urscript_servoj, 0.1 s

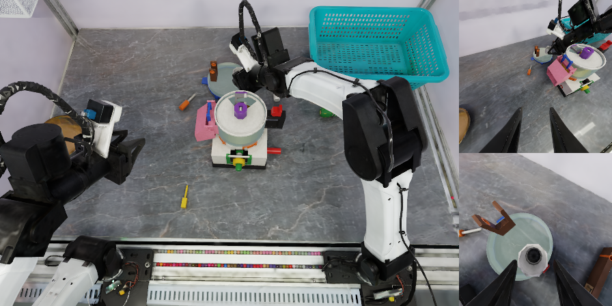R joints 27 129 94 -13 -8 -9, 511 -16 53, 54 43 -72, 63 -78 0, 54. L joints -10 36 38 -36 13 8, 237 219 205, 75 -37 -55, -44 -90 0, 41. Camera 5 -2 693, 38 3 -92, 1 -100 -3
servoj([0.4780, 2.2493, 1.6475, -0.2259, -0.1429, -0.1573]) # right
rq_move(111) # right
servoj([-0.1705, 0.6207, 0.6568, -0.6225, 0.2296, 0.1386]) # left
rq_move(144) # left

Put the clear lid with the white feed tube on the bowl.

servoj([0.4887, 2.2676, 1.6668, -0.2041, -0.1322, -0.1517]) # right
rq_move(109) # right
rq_move(146) # left
